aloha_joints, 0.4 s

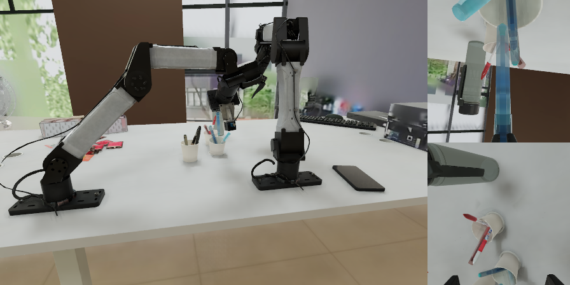R joints -8 103 108 -77 -22 24, 396 -304 232, 34 34 -88, -40 -80 -46, 68. L joints -76 137 136 -72 -54 104, 253 -152 186, 83 2 -56, -9 99 -10, 7. Camera -580 22 329, 94 -18 -31, -18 -98 0
[-1.333, 2.390, 2.382, -1.264, -0.934, 1.810, 0.07, -0.142, 1.797, 1.880, -1.338, -0.387, 0.410, 0.72]

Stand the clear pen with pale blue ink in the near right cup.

[-1.319, 2.322, 2.152, -1.035, -0.979, 1.852, 0.00, -0.142, 1.797, 1.880, -1.338, -0.387, 0.410, 0.72]
